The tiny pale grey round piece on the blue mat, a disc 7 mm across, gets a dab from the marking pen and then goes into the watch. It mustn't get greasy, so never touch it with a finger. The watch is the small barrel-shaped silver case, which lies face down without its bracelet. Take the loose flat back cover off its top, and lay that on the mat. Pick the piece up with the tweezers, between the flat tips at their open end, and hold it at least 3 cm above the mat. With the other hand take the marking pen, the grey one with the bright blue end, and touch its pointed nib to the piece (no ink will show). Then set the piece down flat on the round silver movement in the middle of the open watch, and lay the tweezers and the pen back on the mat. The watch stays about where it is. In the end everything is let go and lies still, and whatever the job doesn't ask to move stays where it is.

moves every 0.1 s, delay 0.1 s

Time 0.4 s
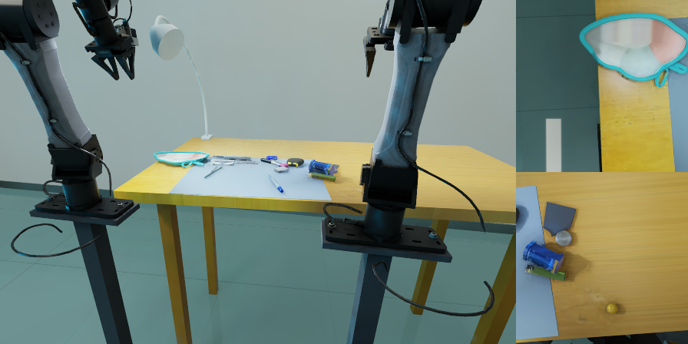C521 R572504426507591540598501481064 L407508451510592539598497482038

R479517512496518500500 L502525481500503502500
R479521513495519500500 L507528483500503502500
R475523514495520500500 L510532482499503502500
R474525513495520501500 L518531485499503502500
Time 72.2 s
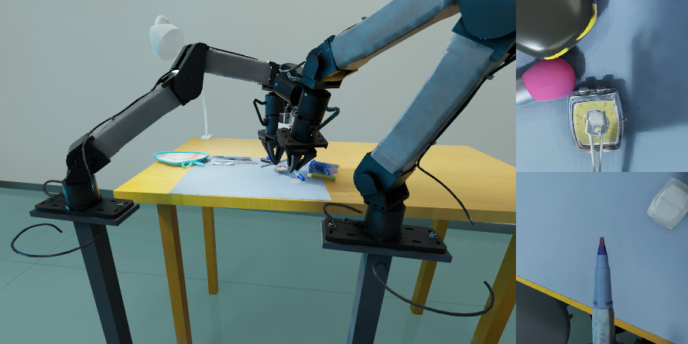C521 R520558406485594532595505530011 L513569447504600502548500412004

R512508502499504493500 L483508493496498508500
R512508502499504493500 L485508494496499508500
R512508502499503492500 L485509494496499507500
R511507502500503494500 L487508495497499507500
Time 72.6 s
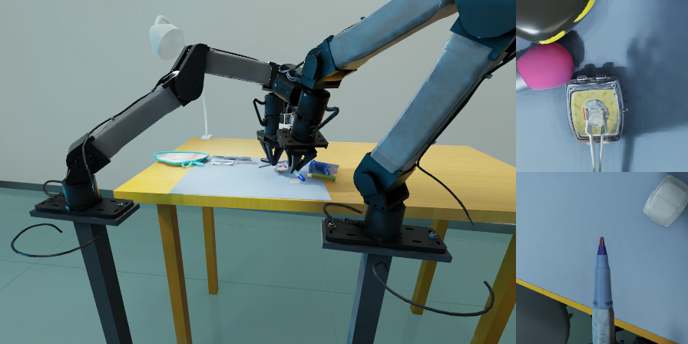C521 R520559406487594531596504529011 L511569446501600500549500413004

R508504501500502496500 L490507496498499505500
R505502501 L492506498498499504500
R503502499 L495504499
R502502499 L497503499
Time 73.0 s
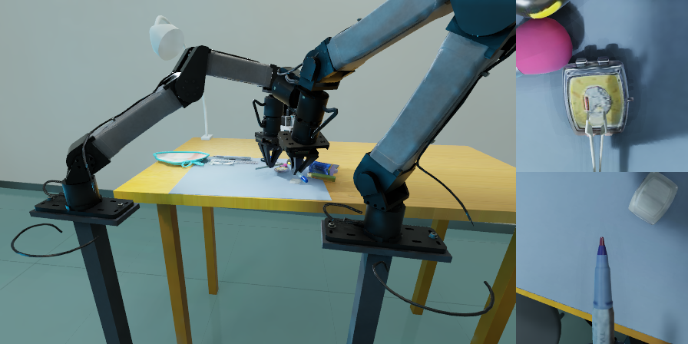C521 R522559406491594532596500527011 L509570445496600498549500413004

R501502499
R501502499
R501502499
hold
R500501498
